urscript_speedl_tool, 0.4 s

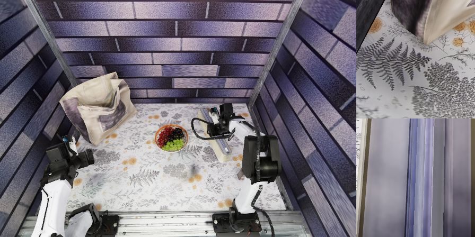R 205 774 574, -21 87 45, 95 8 29, 56. L -446 720 383, -24 68 70, 94 0 33, 94. Camera 870, 1 76 65, 100 -1 0

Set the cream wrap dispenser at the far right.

speedl(in_tool([-0.029, 0.138, 0.038, 0.00, 0.00, 0.02]), a=5) # right
rq_move(116) # right
speedl(in_tool([0.000, 0.000, 0.000, 0.00, 0.00, 0.00]), a=5) # left
rq_move(0) # left
